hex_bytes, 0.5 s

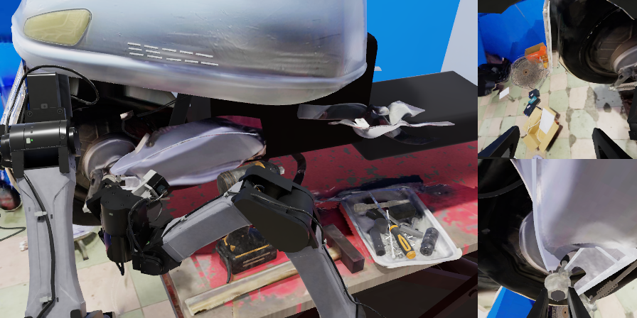R -262 640 844, -31 -2 95, 39 91 14, 21. L -347 481 718, -54 53 66, 83 46 31, 79. Camera 884, 0 56 83, 100 0 0

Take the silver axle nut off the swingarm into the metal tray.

8068047E4808807273FFF80080080080080080022E
